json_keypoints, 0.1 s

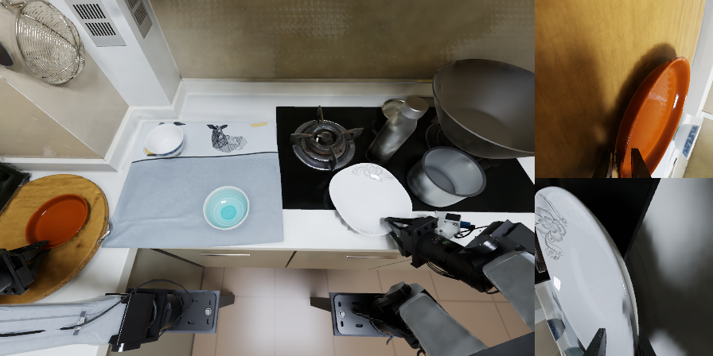R 189 -286 37, 65 33 -69, -62 -29 -73, 24. L 124 553 39, 75 -1 -66, 66 2 75, 17. Camera 39 10 554, 48 2 -88, 1 -100 -1
{"right": {"points": [110.8, -324.8, 119.5, 202.3, -279.2, 52.8, 174.9, -291.9, 20.9]}, "left": {"points": [34.8, 553.8, 118.7, 136.7, 553.3, 52.8, 112.2, 552.6, 25.2]}}

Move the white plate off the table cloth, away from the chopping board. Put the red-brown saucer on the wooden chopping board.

{"right": {"points": [104.0, -327.9, 123.1, 193.4, -284.4, 52.2, 164.0, -298.0, 21.1]}, "left": {"points": [30.8, 551.8, 122.2, 132.3, 551.0, 55.4, 105.7, 550.7, 26.5]}}
